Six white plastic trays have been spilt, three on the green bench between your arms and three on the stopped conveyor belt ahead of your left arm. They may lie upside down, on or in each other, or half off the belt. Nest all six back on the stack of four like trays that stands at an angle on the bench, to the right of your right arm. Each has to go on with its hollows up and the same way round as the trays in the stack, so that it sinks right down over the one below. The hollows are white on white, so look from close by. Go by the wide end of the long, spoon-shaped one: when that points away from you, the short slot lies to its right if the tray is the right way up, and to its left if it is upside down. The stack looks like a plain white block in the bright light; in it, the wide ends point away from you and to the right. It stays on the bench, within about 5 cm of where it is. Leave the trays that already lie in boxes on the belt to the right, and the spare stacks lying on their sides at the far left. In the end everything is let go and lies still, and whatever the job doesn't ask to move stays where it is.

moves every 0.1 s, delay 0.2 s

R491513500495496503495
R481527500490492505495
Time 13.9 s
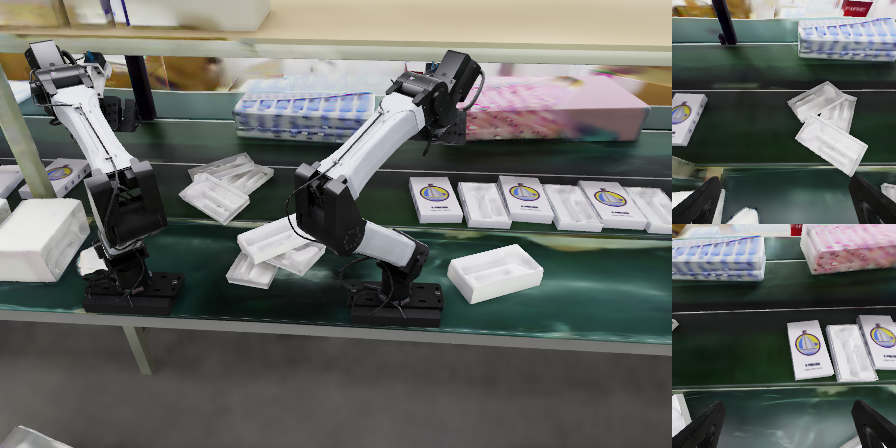C536 R552602477506556583600503490095 L385598483501553585600503497095

R464551500480484508491
R454569498473479511491
R447576497466475509491
R445574497463474506491
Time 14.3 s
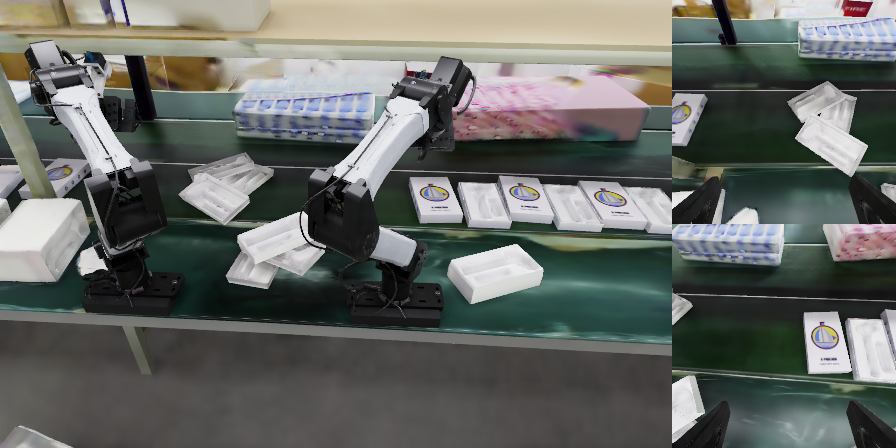C536 R542613478488567573599508509084 L385598483501553585600503497095

R439562501463471500491
R436552504465471495491
R432543508469473491491
R429534513474475489491
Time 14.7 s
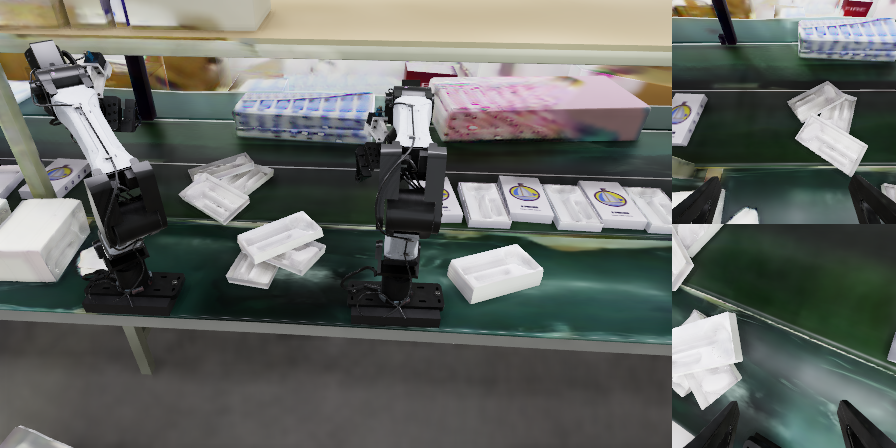C536 R520636477465589528589522541071 L385598483501553585600503497095

R428520517480480489491
R428511517483483490491
R443503511487489492491
R459498503489493493491
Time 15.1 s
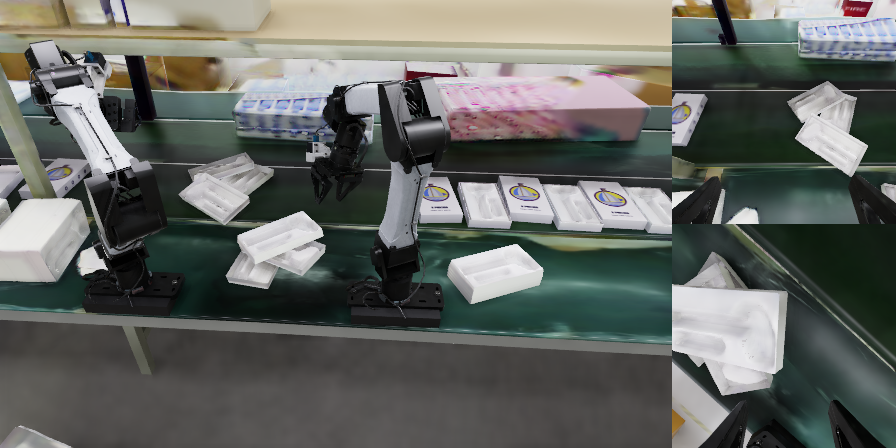C536 R498647480472596493577526558059 L385598483501553585600503497095

R484496494491498494491
R498495491493501495491
R506497489494502495491
R506497490495501496491
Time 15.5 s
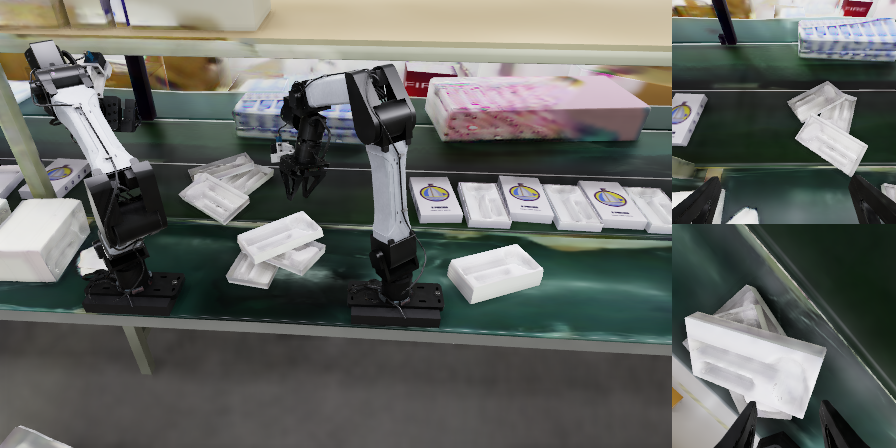C536 R483648485478596484572527563044 L385598483501553585600503497095

R504497492496500497493
R503497493497500498500
R502497494497500498500
R502499496
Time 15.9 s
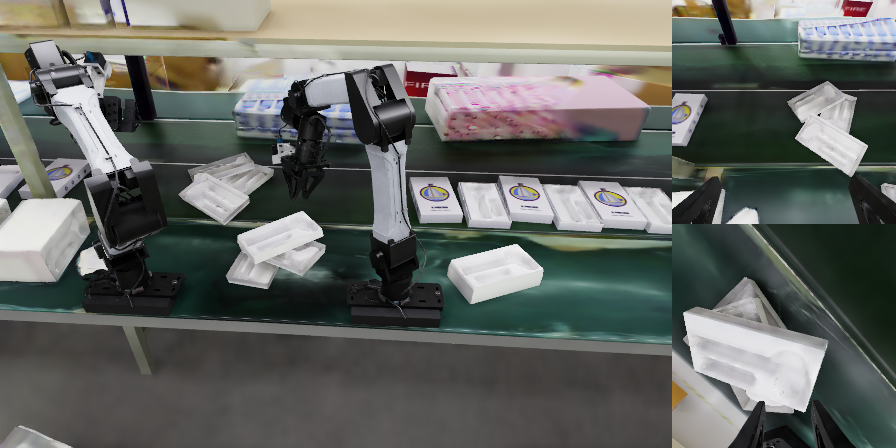C536 R484647483479596482574527562035 L385598483501553585600503497095

R501499498
hold
hold
hold
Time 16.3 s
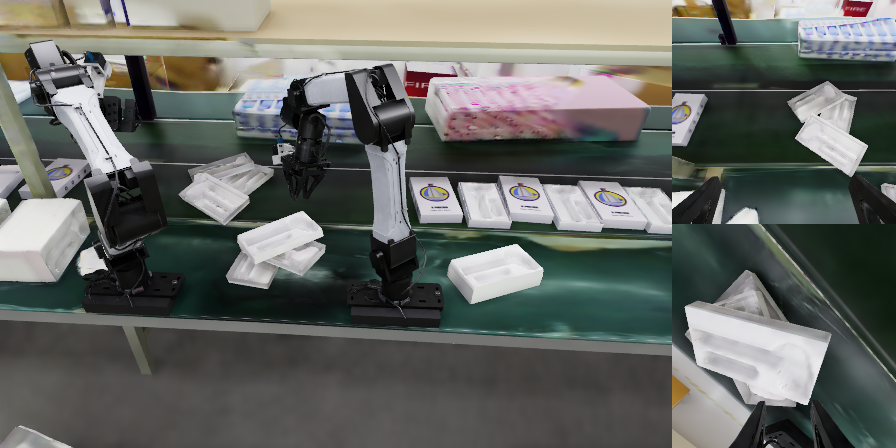C536 R484647482481596480574527561035 L385598483501553585600503497095

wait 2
R507505497503504498500 L502514501497499495495
R515510494504508496500 L503528503495498490495
R520520490506511494500 L505551511489496482491
R521523491508512495500 L506563519485494477491
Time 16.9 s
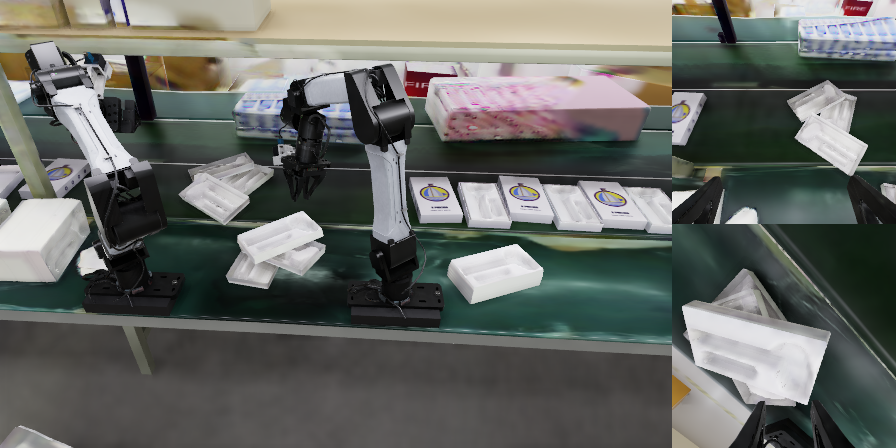C536 R486649481483597480576526559035 L385602483503555583600499497090

R514523498508509497500 L507564536482493475491
R507523503508507499500 L505561550479491475491
R502518507507504501500 L509549565479487480491
R500515506506502501500 L513539573480483485491
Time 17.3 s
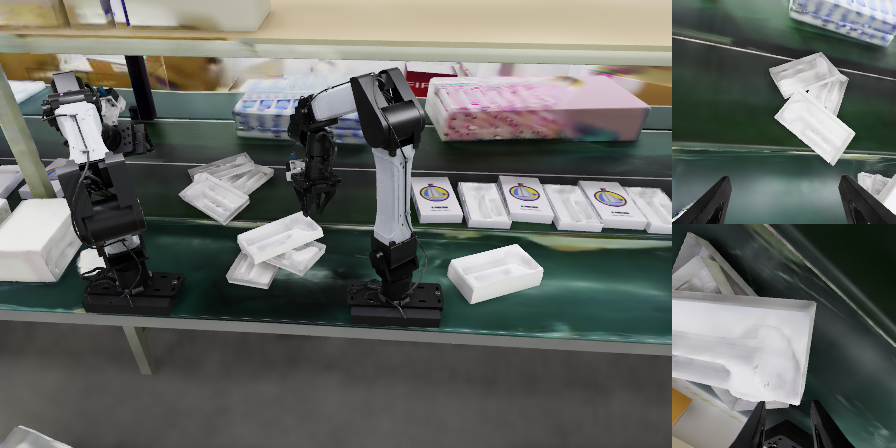C536 R492656477488598483582519553035 L390622489517568571597476500078

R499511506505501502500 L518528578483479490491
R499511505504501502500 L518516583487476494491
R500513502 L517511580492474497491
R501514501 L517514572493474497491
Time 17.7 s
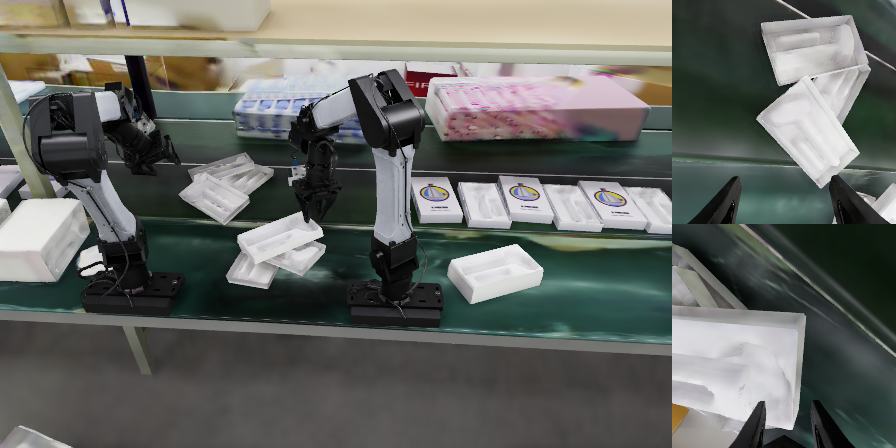C536 R492660478487598488583517552035 L399641512524585547591463521062

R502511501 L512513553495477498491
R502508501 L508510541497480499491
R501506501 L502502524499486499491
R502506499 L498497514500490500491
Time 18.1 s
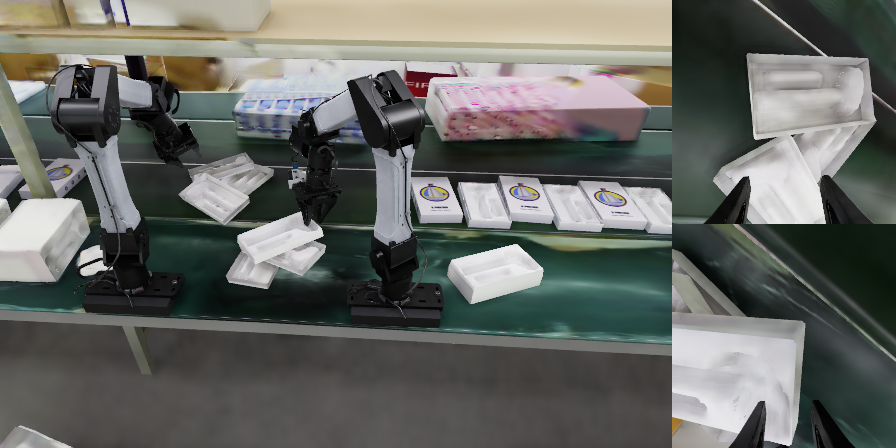C536 R492662479486598489583518552035 L406648530517588544584464540049

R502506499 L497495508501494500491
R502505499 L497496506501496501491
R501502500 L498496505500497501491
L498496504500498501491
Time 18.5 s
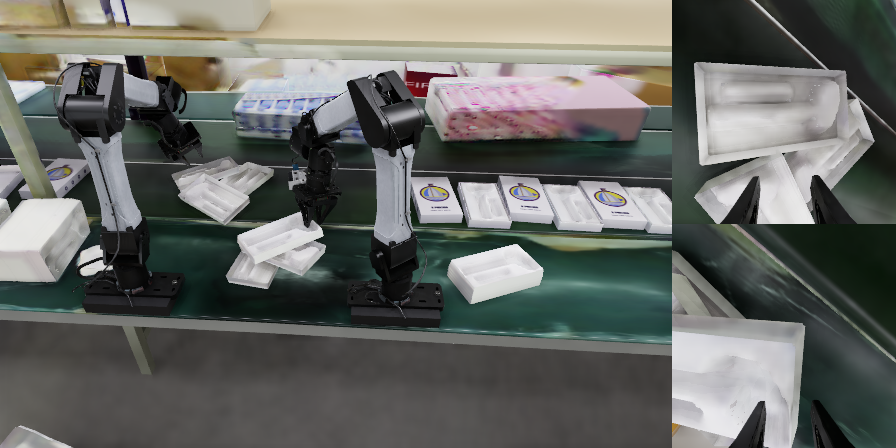C536 R492663478486598489583517552035 L406648533515588545581463545035

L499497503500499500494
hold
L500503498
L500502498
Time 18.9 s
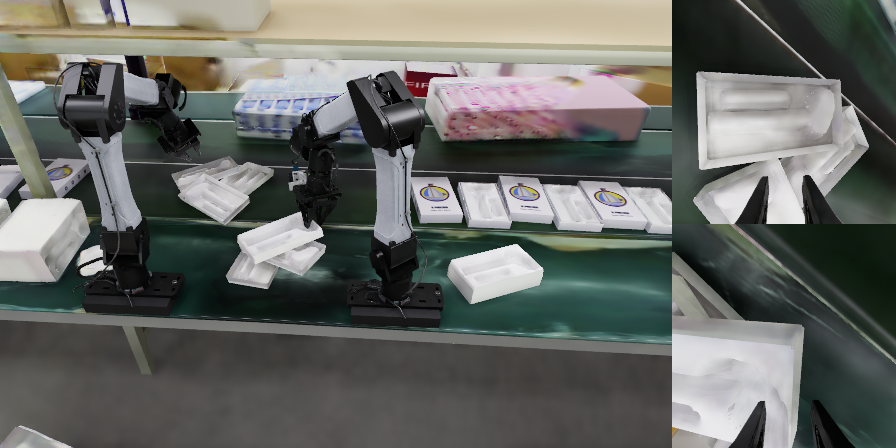C536 R492664478486598489583517552035 L405646534514587547581463546026

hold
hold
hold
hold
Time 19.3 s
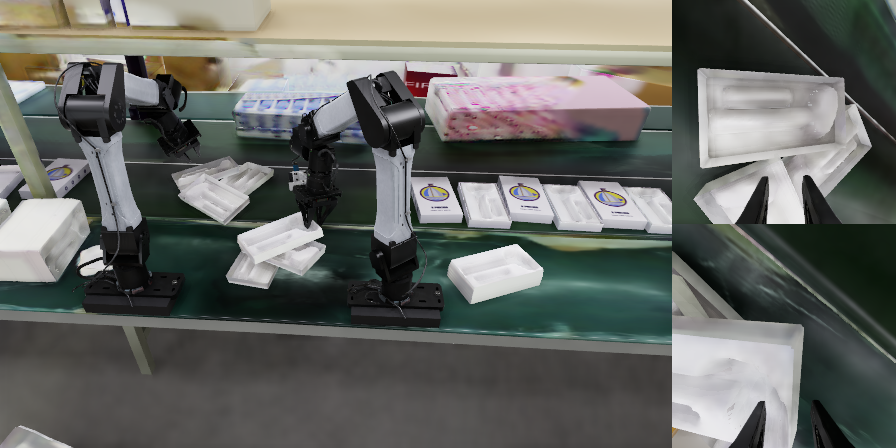C536 R492664478486598489583517552035 L405647534514588545581464547026

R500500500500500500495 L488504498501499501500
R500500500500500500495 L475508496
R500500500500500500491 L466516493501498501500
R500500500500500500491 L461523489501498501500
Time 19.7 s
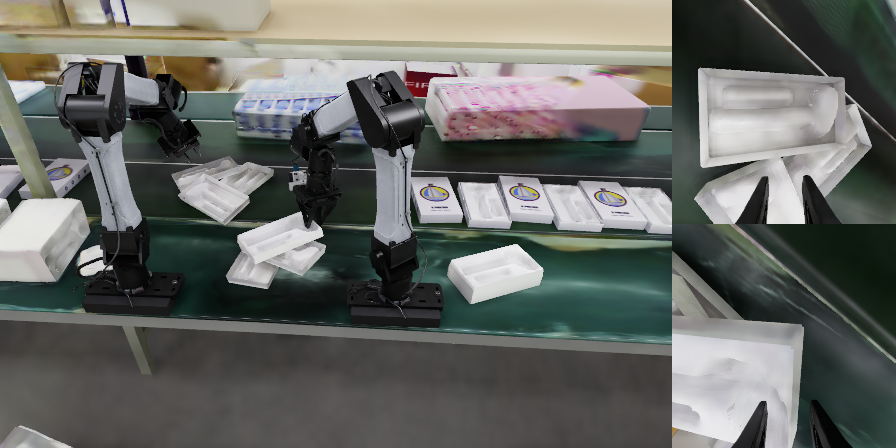C536 R492664478486598489583517552031 L404647534513588546580464547026

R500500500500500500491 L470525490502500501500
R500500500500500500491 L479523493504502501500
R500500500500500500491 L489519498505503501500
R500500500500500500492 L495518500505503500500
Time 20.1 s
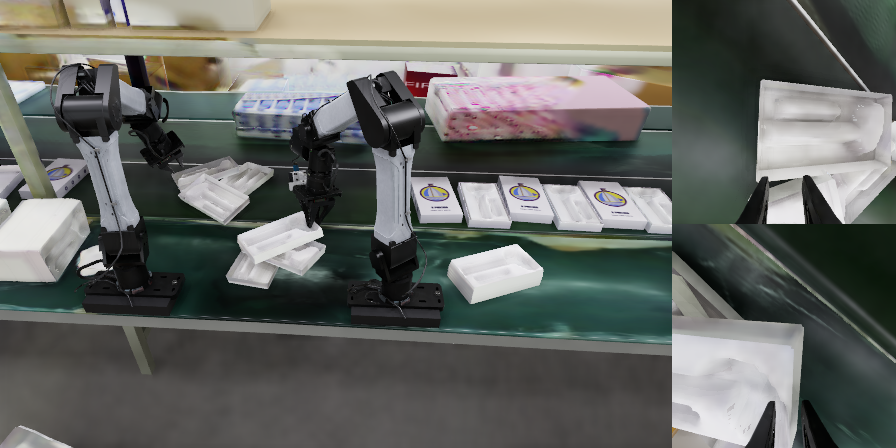C536 R492664478486598489583517552017 L392656530509589544578466553026

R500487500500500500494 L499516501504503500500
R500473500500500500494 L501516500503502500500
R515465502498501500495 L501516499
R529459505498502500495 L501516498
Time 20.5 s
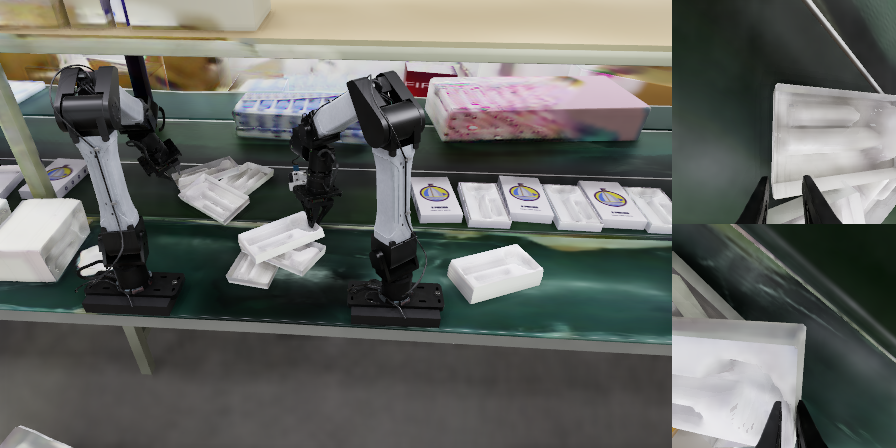C536 R492663478487598488584517552012 L390660530509588547579465551026

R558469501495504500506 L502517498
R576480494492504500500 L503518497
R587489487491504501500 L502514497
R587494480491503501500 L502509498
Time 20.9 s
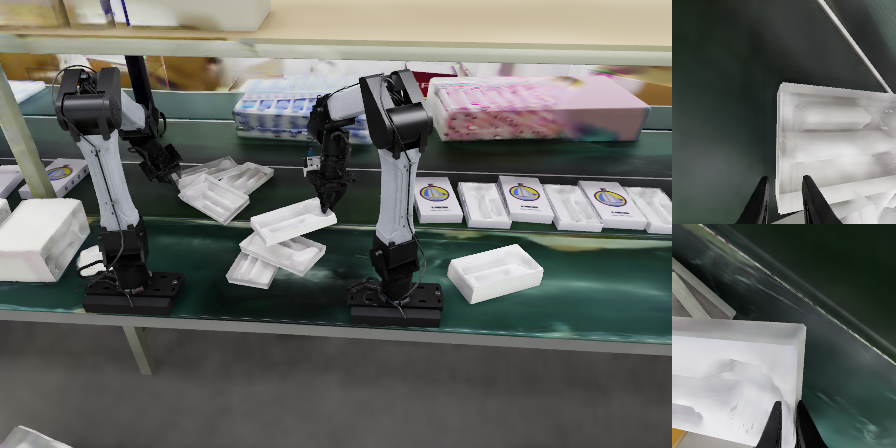C536 R507654482486598488589518542012 L390664530509588547579465551026

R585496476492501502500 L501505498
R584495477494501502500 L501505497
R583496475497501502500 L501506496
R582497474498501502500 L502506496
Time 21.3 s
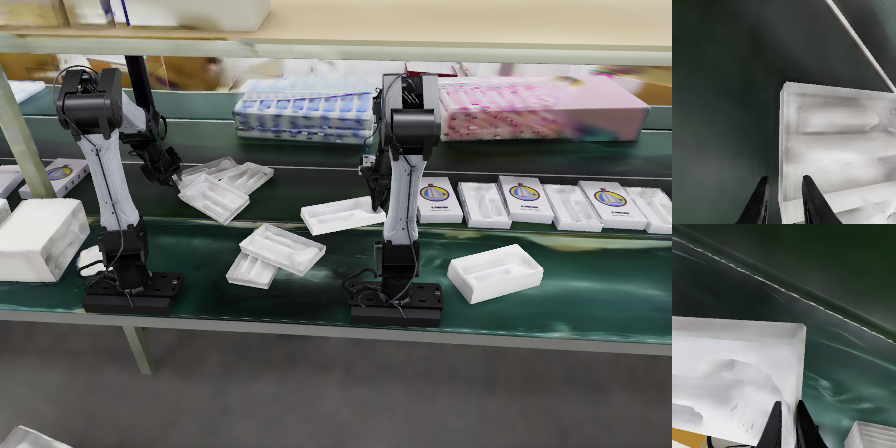C536 R538653479483597483594521526012 L390665530509587548579465551026

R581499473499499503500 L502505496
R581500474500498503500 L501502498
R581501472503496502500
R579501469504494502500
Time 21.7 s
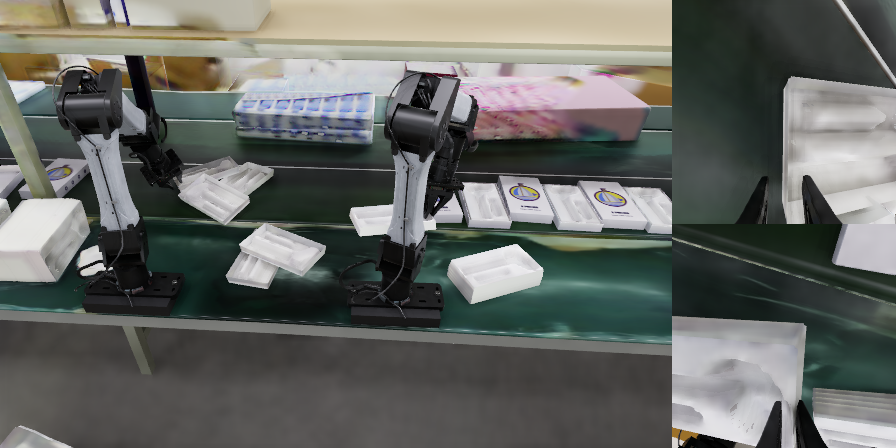C536 R566654470480597485597522513012 L391666529509588547579465551026

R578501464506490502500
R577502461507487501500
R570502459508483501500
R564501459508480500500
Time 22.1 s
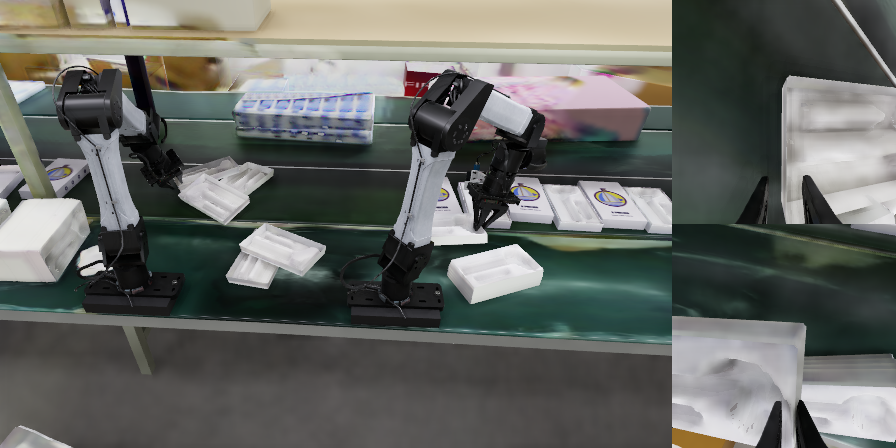C536 R593656459478597490597523510012 L391666529509587548579464550026

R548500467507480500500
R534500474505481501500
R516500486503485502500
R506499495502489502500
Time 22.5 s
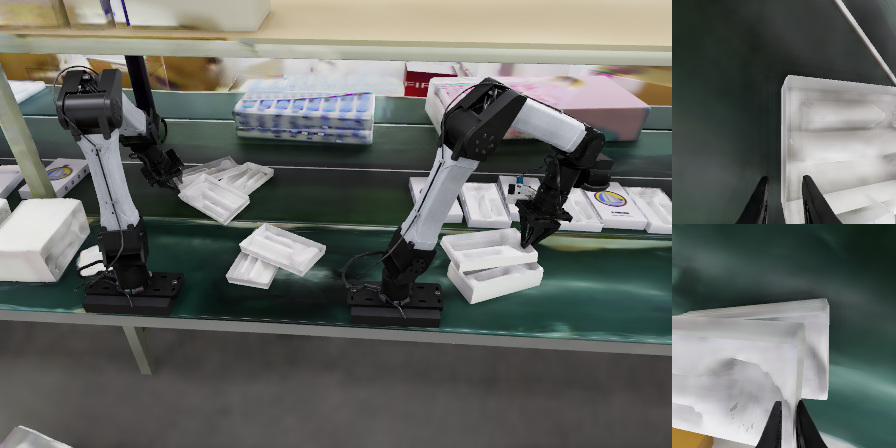C536 R612657446481598494596520522012 L391666529509587548579464550026

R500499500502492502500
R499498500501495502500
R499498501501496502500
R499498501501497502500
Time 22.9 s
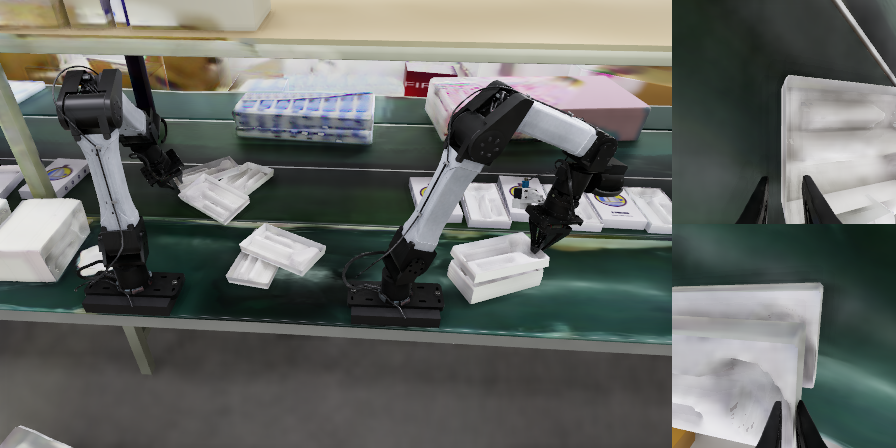C536 R614657445481598494594519529012 L391666529509587548579464550026

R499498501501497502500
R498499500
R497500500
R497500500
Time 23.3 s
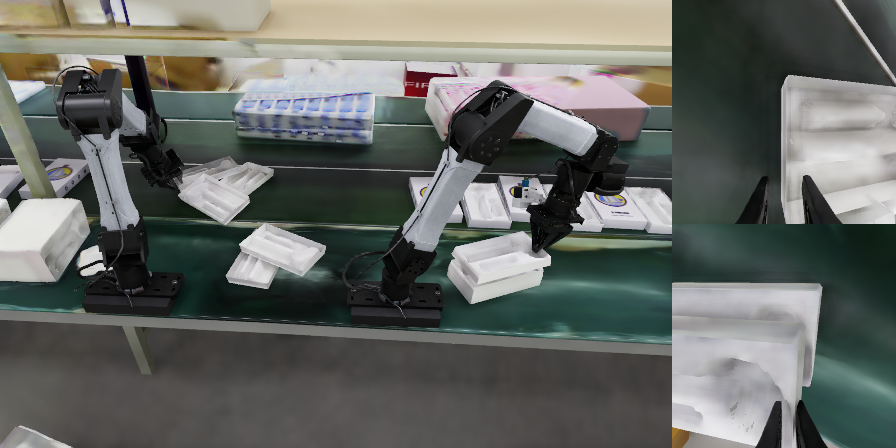C536 R615656445482598494593519532012 L391666529509587548579464550026

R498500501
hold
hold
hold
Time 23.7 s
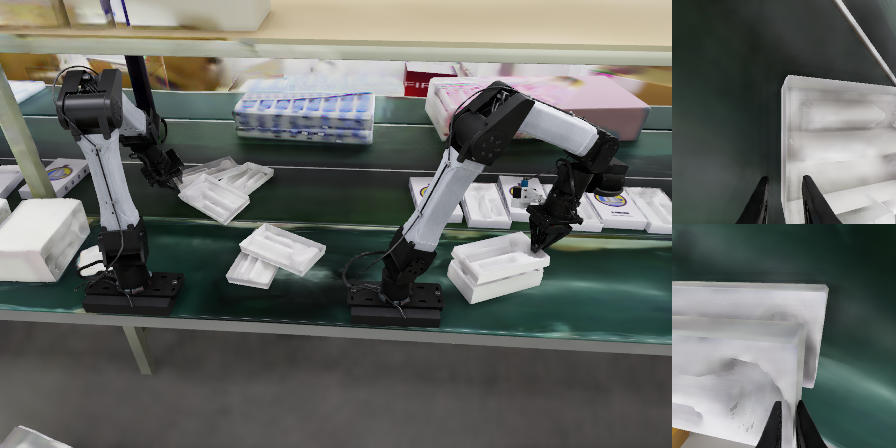C536 R614657445480598494592521533012 L391666529509587548579464550026

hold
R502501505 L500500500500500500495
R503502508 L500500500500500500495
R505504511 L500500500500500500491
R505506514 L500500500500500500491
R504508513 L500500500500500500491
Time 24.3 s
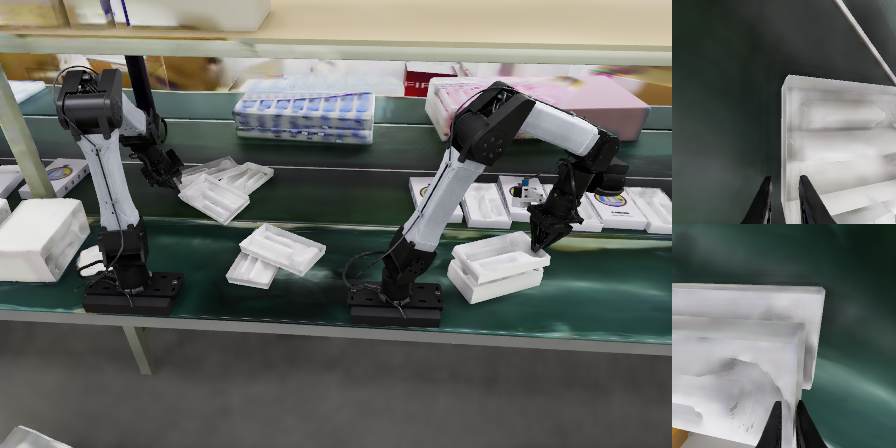C536 R615657446480598495592521533012 L391666529509587548579464550018

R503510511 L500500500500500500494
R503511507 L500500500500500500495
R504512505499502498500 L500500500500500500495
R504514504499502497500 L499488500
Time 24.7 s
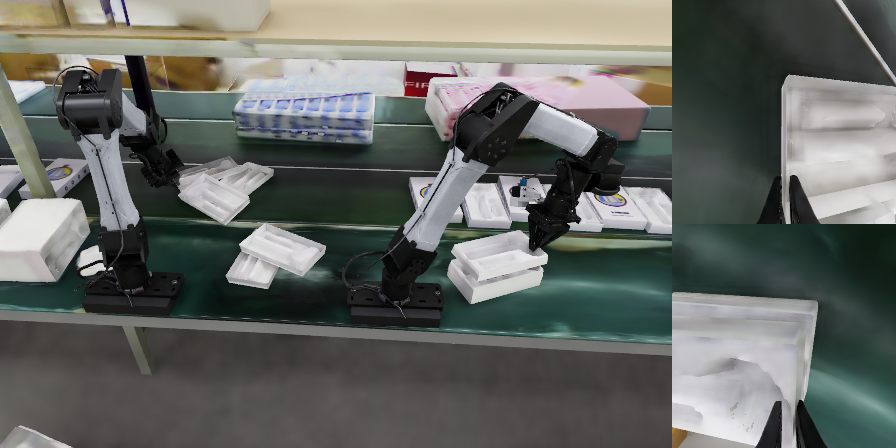C536 R615659450478597494591522534012 L391666529509587548579464550004

R503515503499502498500 L498475501
R501517501 L507460499500499494500
R501517501 L515446500502498489500
R500517501 L537440491501496476500
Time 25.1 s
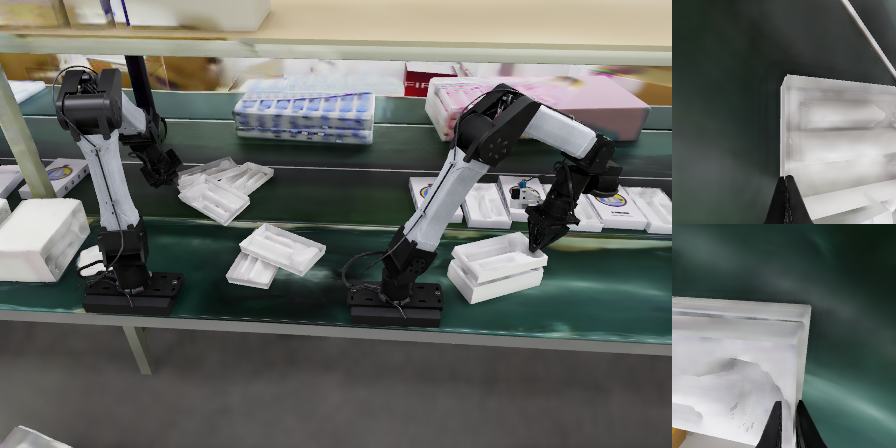C536 R616661450479598495592521533012 L391664528510588546579465550002

R501517501 L556442480498494465500
R501515501 L572453467492496458500
R500513501 L582462460487499455500
R500510500 L584470454479500453500
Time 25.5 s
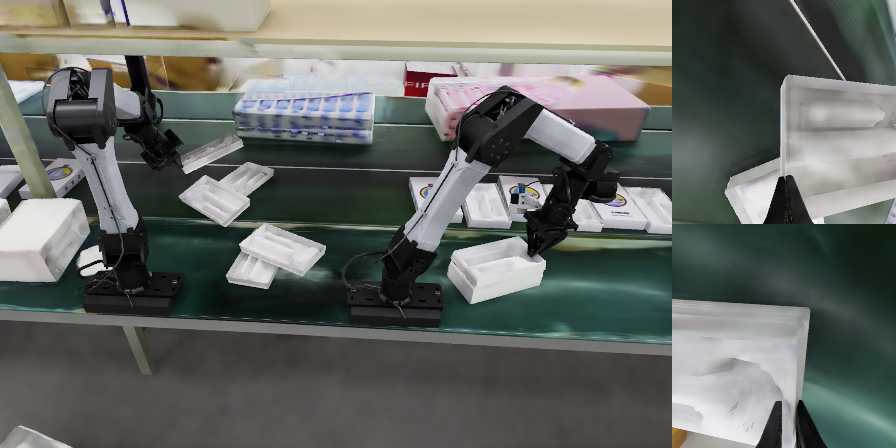C536 R616665450479598494592521533012 L404646524530582548566446552002

R500508500 L583474449473501453500
R500507500 L580472447468503454500
R499507500 L578468445465505455500
R499507500 L571465447465508460500
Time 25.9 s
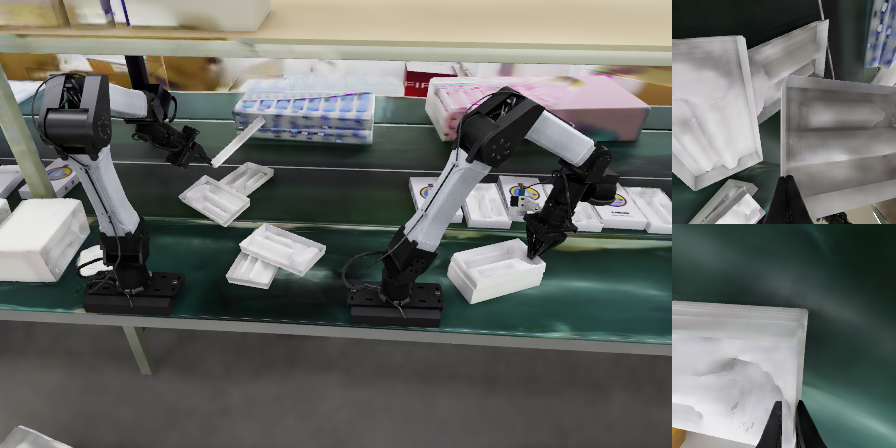C536 R616666450480598495592521533012 L429639511564570531541434563002

R499505500 L565464449466511464500
R500503500 L549465461472510471500
L537468469477509477500
L520476483485505484500
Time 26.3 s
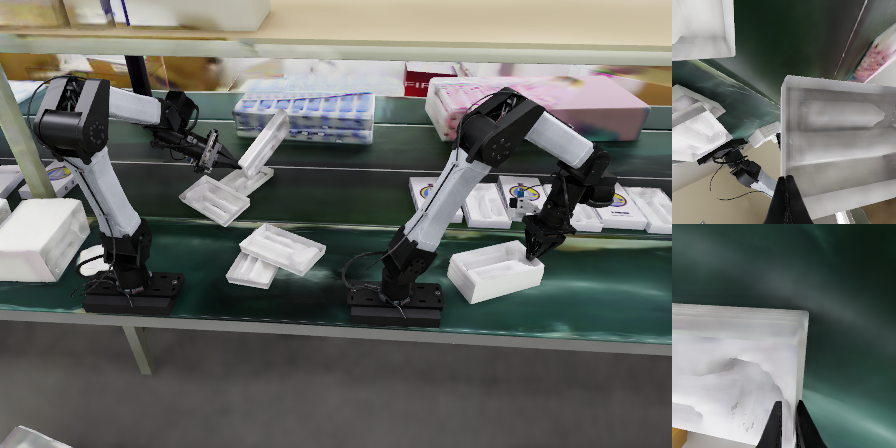C536 R616667451480598494592521532012 L450632495587549504527446579002

L510483491491503490500
L505489496495501493500
L503491497497501495500
L503492498498501496500
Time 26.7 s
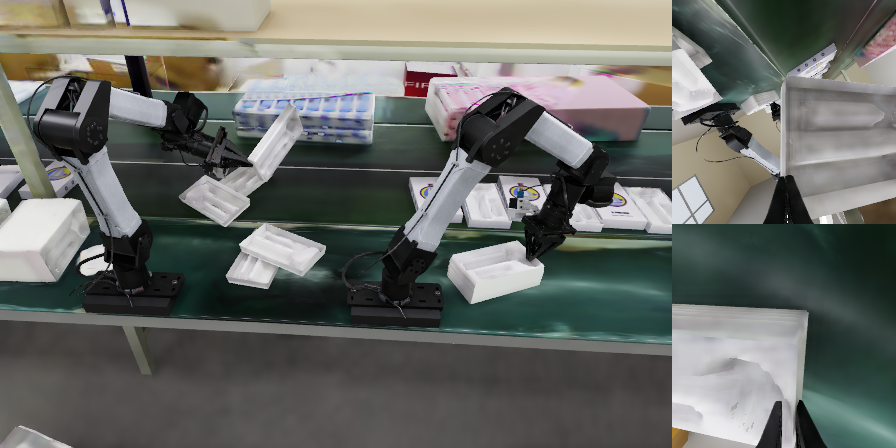C536 R616667451480598494592521532012 L454628492591540496525452584002

L503492498499501496500
L502493498500501497500
L501495499
L501497498
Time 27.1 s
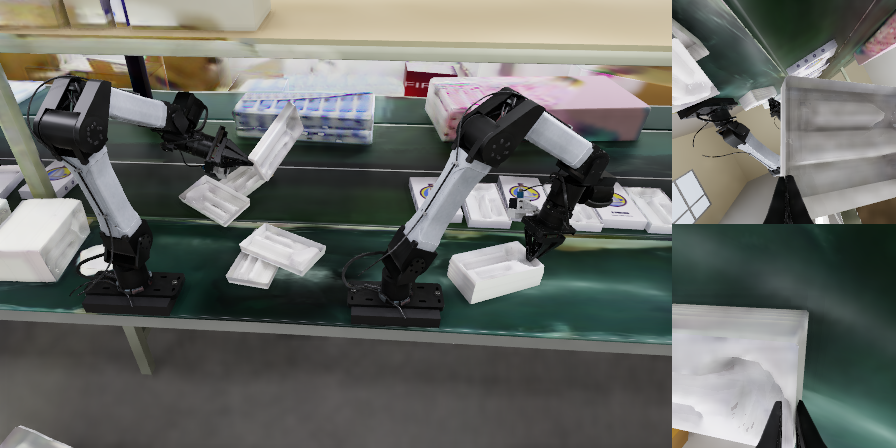C536 R616667450480598494592521532012 L454626492593538495523453585002

hold
hold
hold
hold
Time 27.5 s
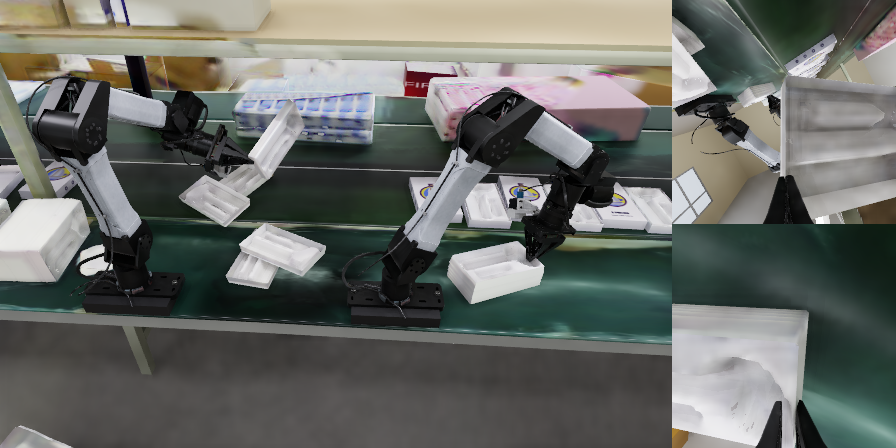C536 R616667450480598494592521532012 L455625491593536495523452585002

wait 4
R501500500500500500514
R500500500500500500511
R500499500500500500506
hold
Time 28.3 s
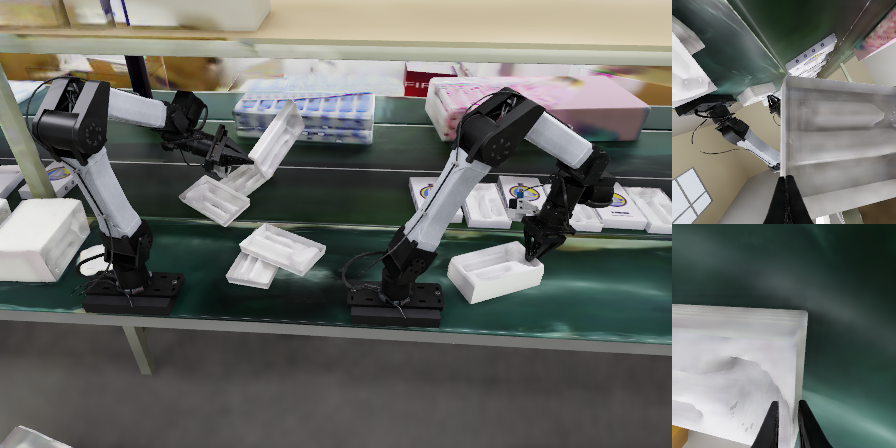C536 R616668451480598494593521532020 L455625491593536495523452585002

R500498500
R500498500
R498484501
R497470502501501500500
R477463518505508501500
R458460535509514501500
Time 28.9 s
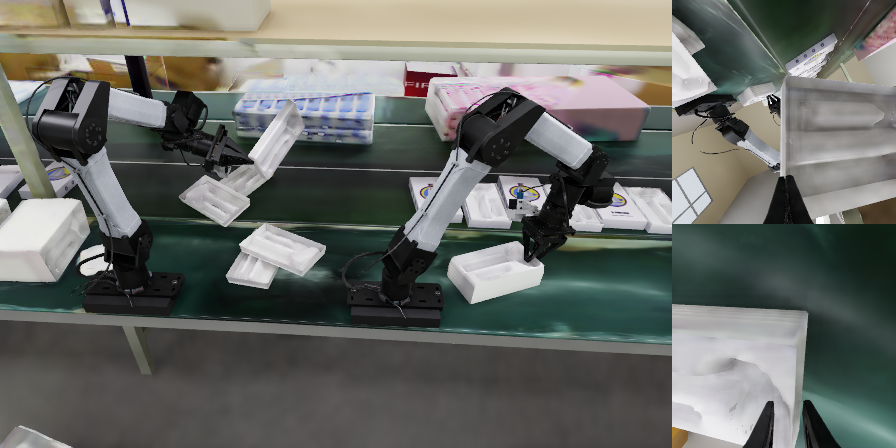C536 R616667450480598494592521532023 L455625491593536495523452585002

R435465549513520504506
R422472555516524507506
R420482556518527510507
R423487558519528511500
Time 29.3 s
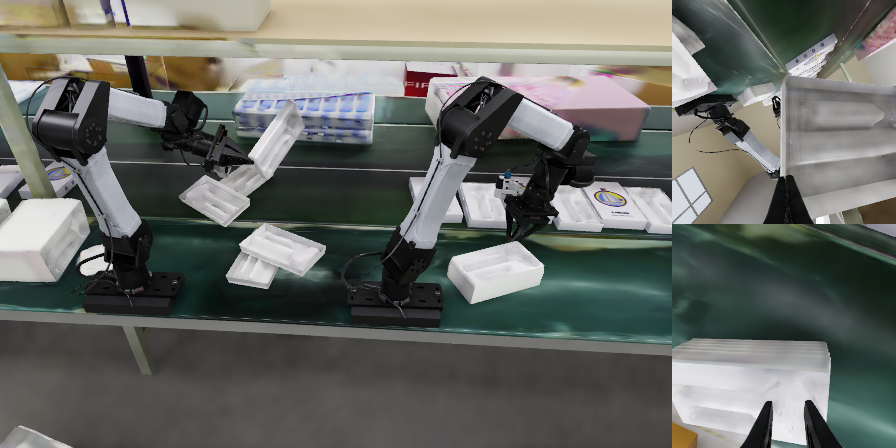C536 R599658462478597504595521523028 L455625491593536495523452585002

R427488562521527512505
R429488564523525513500
R429485564525522516506
R429482563526520518505
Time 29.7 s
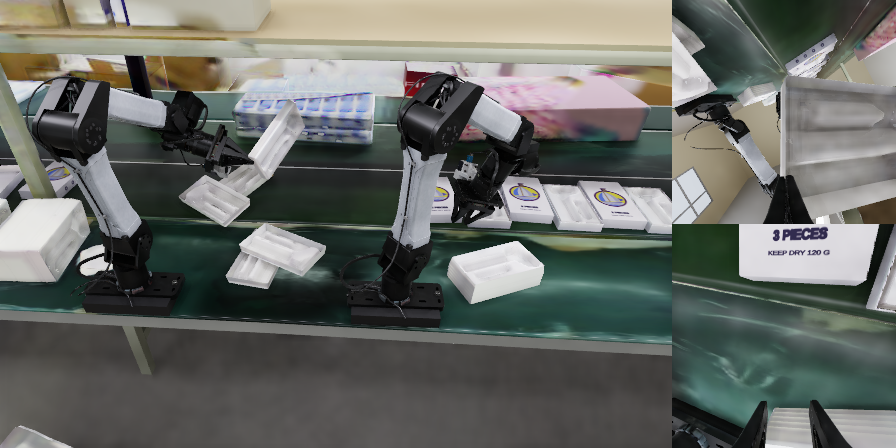C536 R571657476468592522595531507034 L455625491593536495523452585002

R429476561528516520507
R427470560529513522500
R427462556530508525506
R426456553531505527500
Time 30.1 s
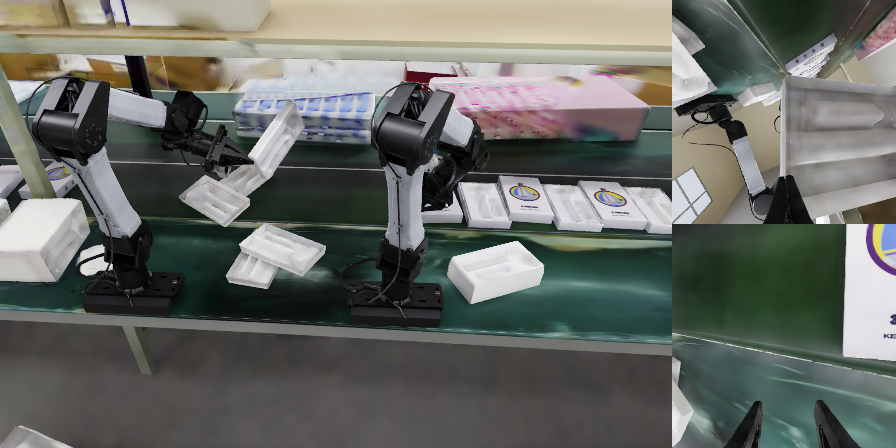C536 R544656490457580542588547502042 L455626491593536495523452585002

R431450546531501527506
R433446540530499527500
R439440535528498527500
R441436529527497527500
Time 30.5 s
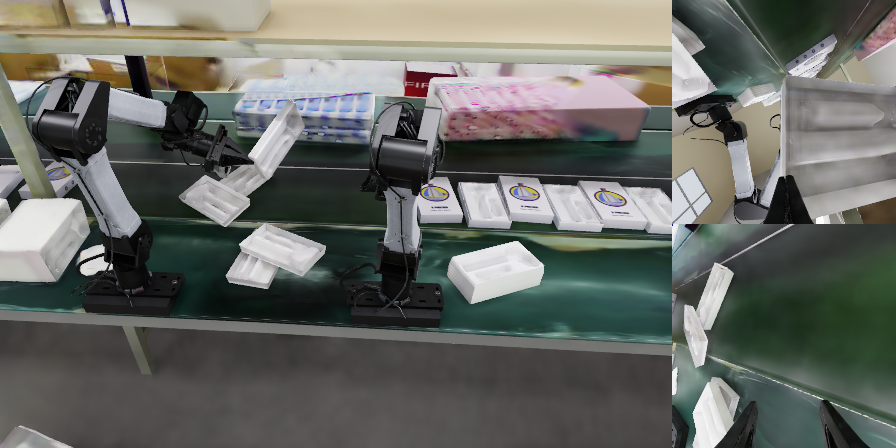C536 R519651499440558555575565513049 L455626491593537495523452585002

R443432523526496528500
R444430517525496530500
R447428511522496532500
R450427506519496533500
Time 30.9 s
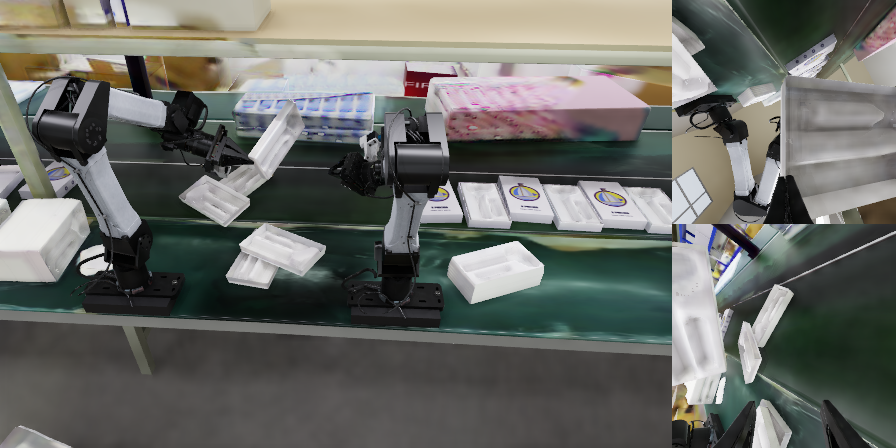C536 R498641503425533557555579526049 L455626491593537495523452585002

R461429502518498531500
R471433499517499528500
R487446500515501521500
R497456501513503514500
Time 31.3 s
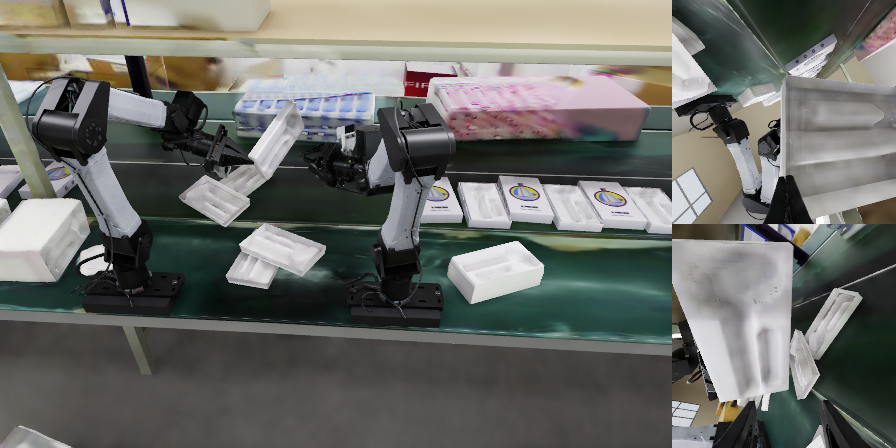C536 R481630503416509553531589533049 L455626491593537495523452585002

R503465502512503509500
R503472500510503506500
R502476499510502505500
R502478499510502504500
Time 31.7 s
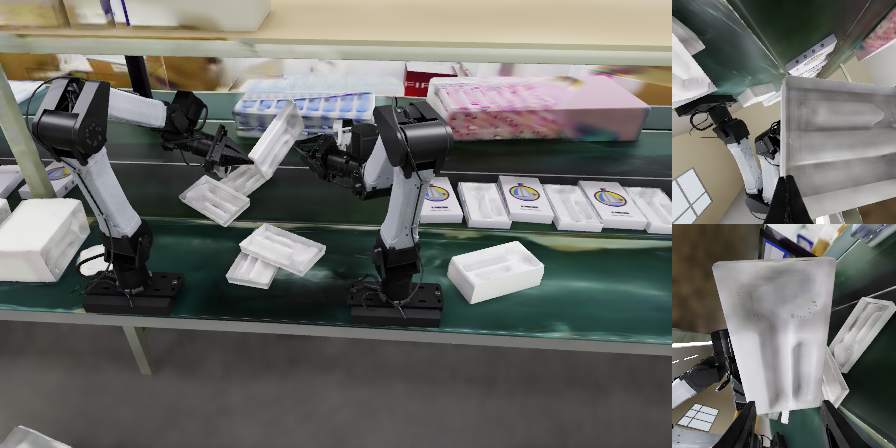C536 R480625503416500554523591535049 L455626491593537495523452585002

R502479498509501503500
R501483498508501502500
R501488499506500501500
R500494500503500501500
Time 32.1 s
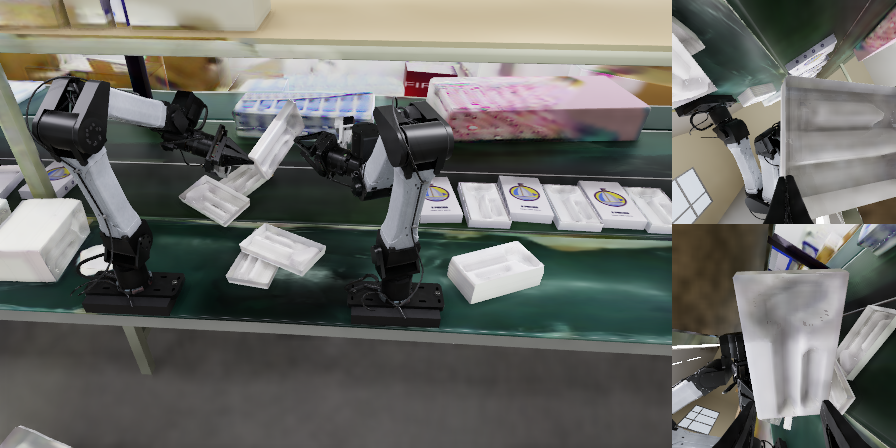C536 R480620503417495555521589540049 L455626491593537495523452585002

hold
hold
R500503501
R500503501
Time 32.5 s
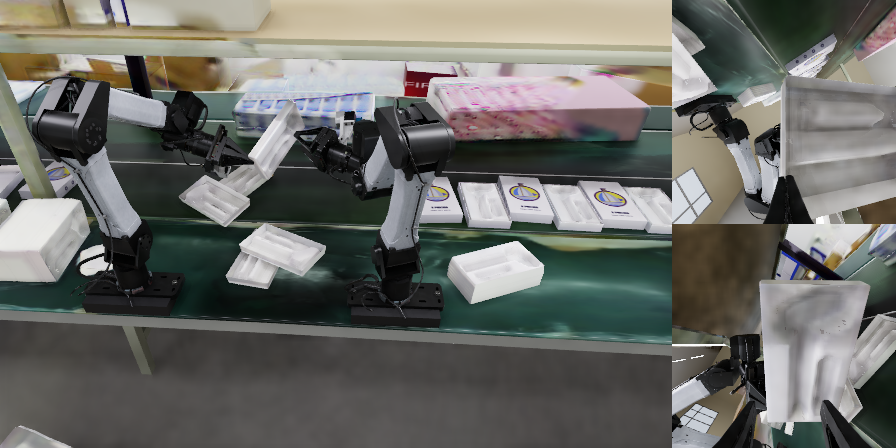C536 R481618503417492555520588544049 L455626491593537495523452585002

R500503501
R500503501
R500503500
R500503500
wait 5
R496499502
R493496504500498500500
R486494509500497501500
R480489514501497502500
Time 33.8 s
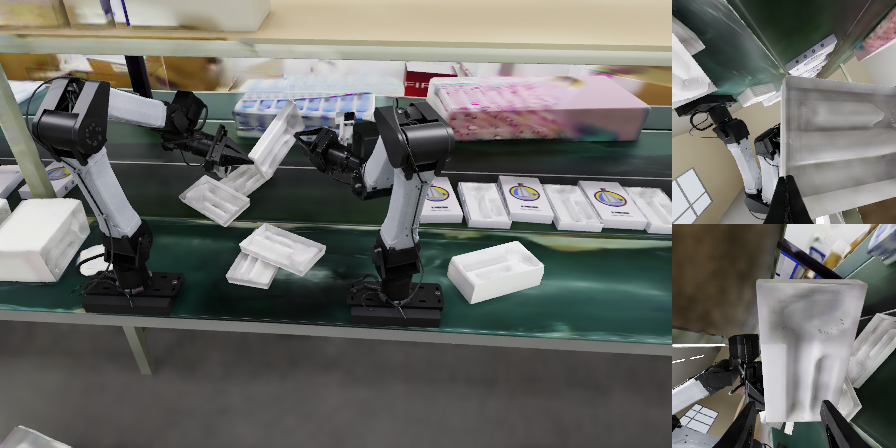C536 R480619503417493555520588543049 L455626491593537495523452585002

R483487512502498502500
R486486511503500502500
R488486511504501502500
R489487511504501501500
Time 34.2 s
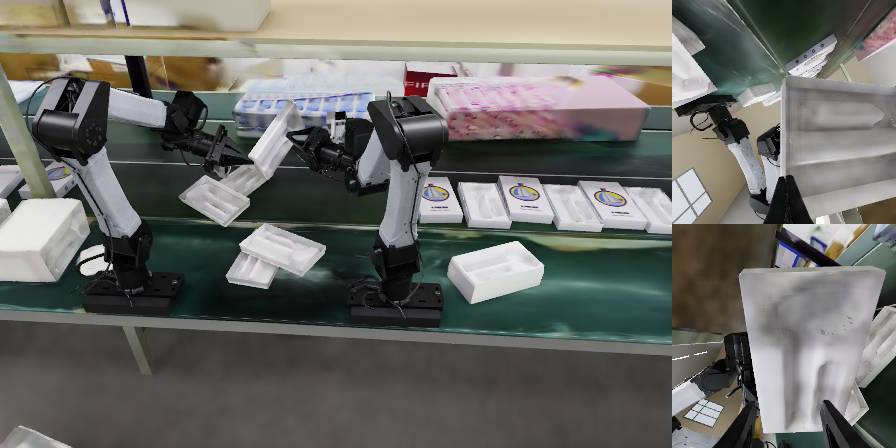C536 R475620506415493552518589541049 L455626491593537495523452585002

R490487511504501501500
R491486510504502501500
R493488509503502501500
R493490508503502501500
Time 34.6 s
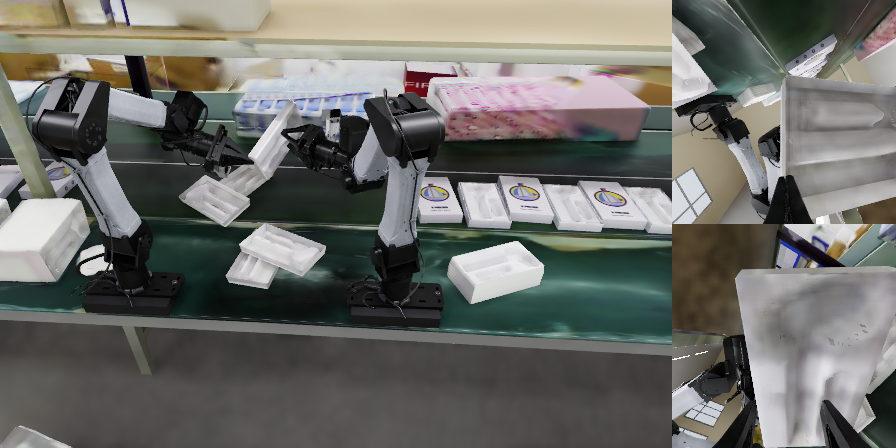C536 R472619508414493551518589542049 L455626491593537495523452585002

R493492509503502501500
R492492509
R492489509503501501500
R492486509504501501500
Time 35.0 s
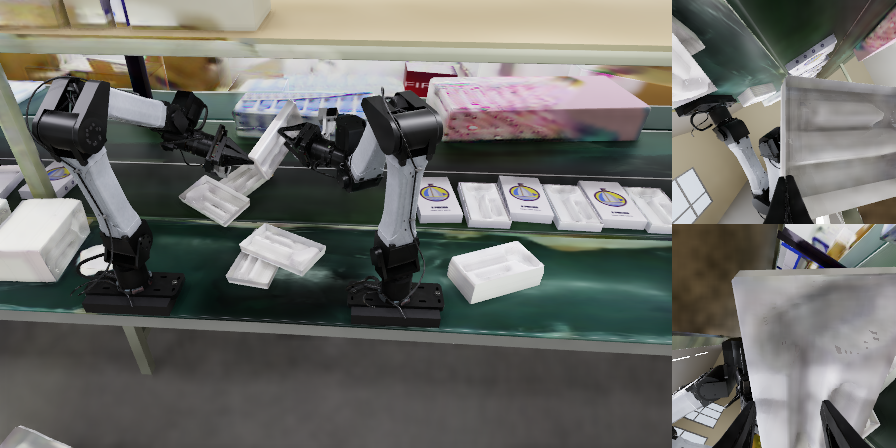C536 R470619509415493552518589541049 L455626491593537495523452585002

R492485509504501501500
R493486508504501501500
R495487506504501501500
R495487505504501501500 L501500498
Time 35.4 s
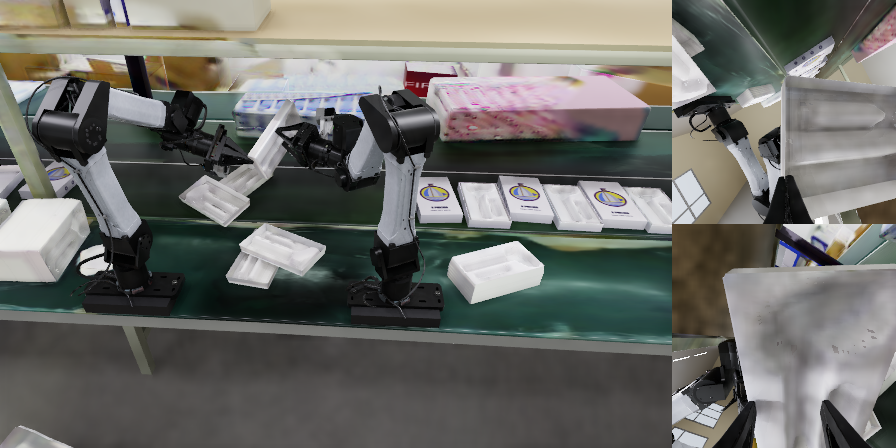C536 R469619510415494552518589541049 L454626492593537496522452585002

R495487505504501501500 L501500498
R495487505504501501495 L501500498
R497488505504501501495
R500495503503501500491
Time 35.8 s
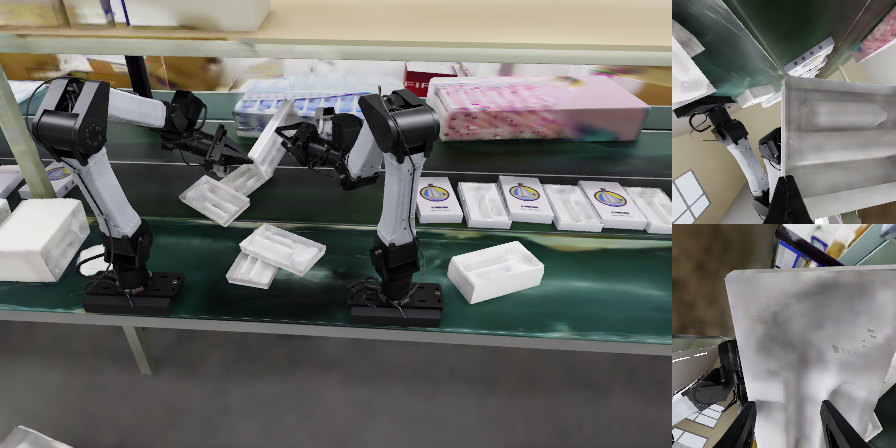C536 R467617511415492551517589542048 L455626491593537495523453585002

R502502501501501499491 L498499503
R502503500500501499491 L499499503
R502502499500501499491 L499499502
R502503500499501499491 L499499502
